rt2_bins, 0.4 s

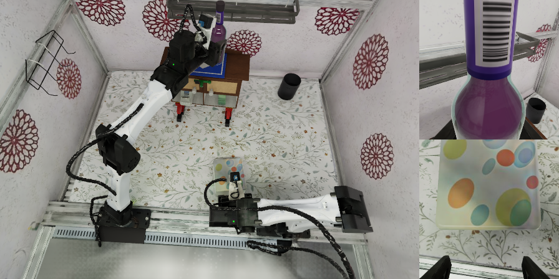R 78 -106 93, 53 7 -85, 12 -99 0, 70. L 529 -16 410, 84 -54 -9, -54 -84 -1, 53. Camera -122 -21 935, 46 1 -89, 5 -100 1

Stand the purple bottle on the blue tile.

0 128 128 128 128 128 128 64 129 128 128 128 127 128 147
